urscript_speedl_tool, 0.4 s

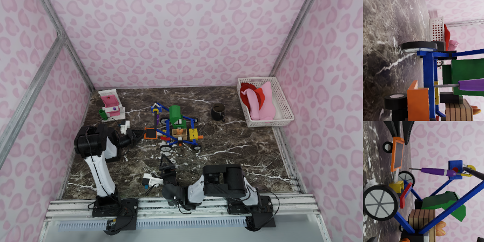R -81 869 353, -29 6 96, 3 -100 7, 84. L -205 932 543, 82 16 54, 18 -98 2, 16. Camera 986, 0 83 55, 100 0 0

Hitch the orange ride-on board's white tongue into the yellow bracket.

speedl(in_tool([0.000, 0.000, 0.000, 0.00, 0.00, 0.00]), a=5) # right
rq_move(31) # right
speedl(in_tool([0.000, 0.001, -0.001, 0.00, 0.00, 0.00]), a=5) # left
rq_move(255) # left
